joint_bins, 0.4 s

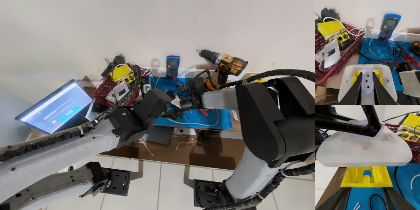R joints 16 115 57 -8 -66 -63, 313 19 56, -9 92 -38, 100 9 -2, 65. L joints -44 76 43 -14 -38 -37, 312 72 143, 81 8 -58, 12 -99 4, 22. Camera 54 -8 561, 48 9 -87, 11 -99 -5

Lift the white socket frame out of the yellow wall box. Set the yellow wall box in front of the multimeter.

128 128 128 128 128 128 161 128 128 128 128 128 128 31
